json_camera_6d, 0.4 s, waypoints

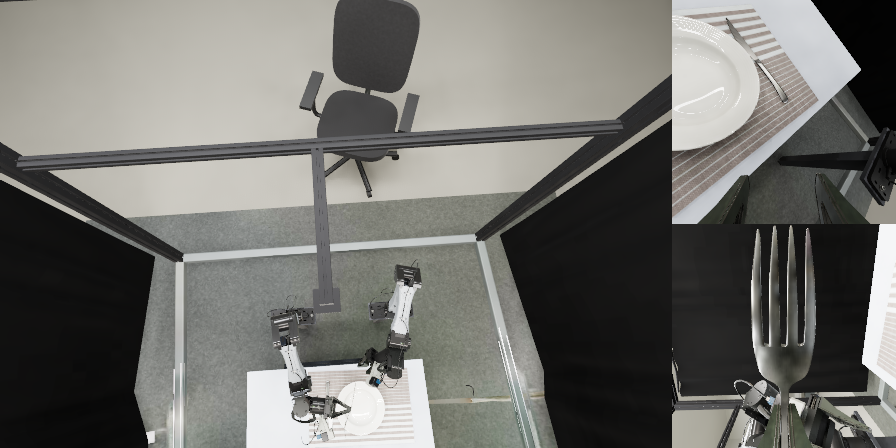R 44 691 1342, 99 11 -3, -1 31 95, 6. L 115 596 1486, -67 56 48, -72 -65 -24, 48. Camera 1758, 0 -32 -95
{"right": {"position": [0.044, 0.691, 1.342], "rotation": [-0.113, 0.946, -0.305, -0.009, 0.306, 0.952], "gripper": 0.006}, "left": {"position": [0.115, 0.596, 1.486], "rotation": [-0.181, 0.508, -0.842, -0.717, -0.654, -0.240], "gripper": 0.048}}

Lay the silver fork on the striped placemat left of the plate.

{"right": {"position": [0.044, 0.692, 1.342], "rotation": [-0.112, 0.946, -0.305, -0.010, 0.306, 0.952], "gripper": 0.000}, "left": {"position": [0.107, 0.620, 1.424], "rotation": [0.160, 0.723, -0.673, -0.428, -0.563, -0.707], "gripper": 0.049}}
